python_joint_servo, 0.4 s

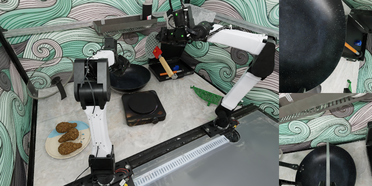R joints 32 80 83 -26 19 29, 392 -132 370, 92 18 -36, 5 -94 -33, 4. L joints -25 106 90 -29 18 -53, 440 41 198, 46 -57 -68, 16 -70 70, 41. Camera -291 292 665, 70 -32 -64, -42 -91 -1
right.servo_j([0.550, 1.388, 1.441, -0.457, 0.326, 0.506])
right.gripper.move(0.004)
left.servo_j([-0.433, 1.858, 1.570, -0.514, 0.322, -0.921])
left.gripper.move(0.041)

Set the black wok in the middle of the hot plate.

right.servo_j([0.547, 1.388, 1.441, -0.457, 0.326, 0.506])
right.gripper.move(0.000)
left.servo_j([-0.342, 2.048, 1.819, -0.875, 0.293, -0.827])
left.gripper.move(0.035)
